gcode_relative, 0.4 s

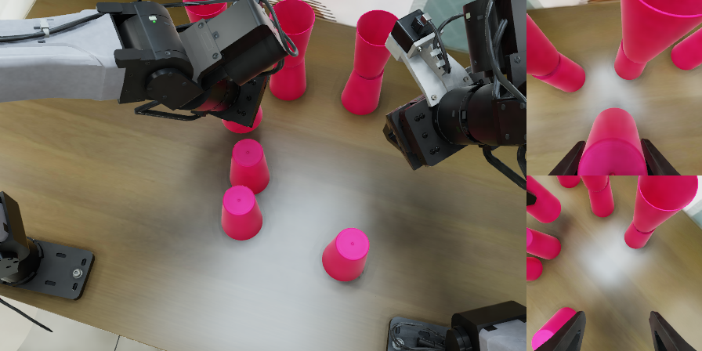R 236 -176 181, 40 32 -86, 68 -73 5, 64. L 264 50 127, 52 -10 -85, -18 -98 1, 50. Camera -96 -68 705, 39 9 -92, 21 -98 -1

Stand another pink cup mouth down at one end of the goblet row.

T1 G91 G1 X-42.0 Y-1.9 Z-16.6 A-2.8 B3.1 C6.0 S63.5
T2 G91 G1 X16.0 Y41.7 Z8.2 A-0.2 B-0.1 C-0.2 S47.7
